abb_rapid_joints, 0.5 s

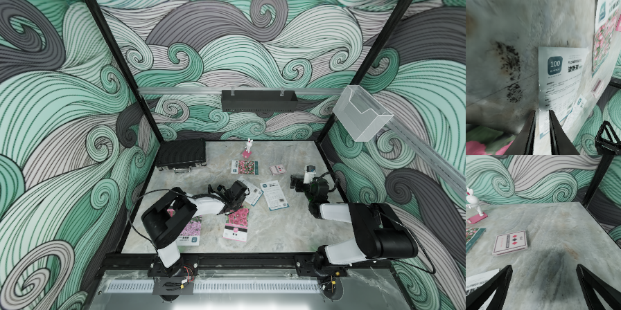R joints -1 90 22 44 1 1, 386 -314 80, 91 -4 -41, -4 -100 1, 90. L joints -46 103 49 -1 -6 -98, 297 16 18, 47 -35 -81, 65 -48 59, 18. Camera -55 60 795, 64 0 -77, 0 -100 0
T_ROB_R: MoveAbsJ [-1.4,90.4,22.1,43.6,1.4,1.1], vmax, fine, tool0;
T_ROB_R: g_MoveTo 90.4;
T_ROB_L: MoveAbsJ [-45.9,103.0,49.2,-0.6,-6.0,-97.9], vmax, fine, tool0;
T_ROB_L: g_MoveTo 18.0;

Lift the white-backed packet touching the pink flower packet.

T_ROB_L: MoveAbsJ [-45.8,104.8,52.4,-2.8,-5.7,-97.7], vmax, fine, tool0;
T_ROB_L: g_MoveTo 18.4;
